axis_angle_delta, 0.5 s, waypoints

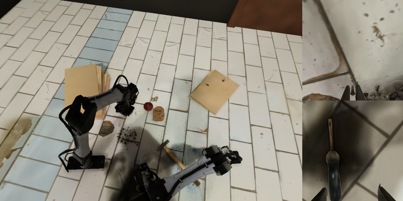R -138 37 107, 22 14 -97, 35 -94 -6, 60. L 272 170 51, -4 2 -100, -53 -85 0, 6. Camera -185 41 991, 51 -3 -86, -4 -100 1

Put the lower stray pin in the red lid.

right position: -4.5 2.2 -5.9; rotation: -0.78 0.60 0.20 6.6; gripper: 6.0
left position: 7.2 -12.6 0.3; rotation: -0.10 -0.08 -0.99 18.5; gripper: 0.0
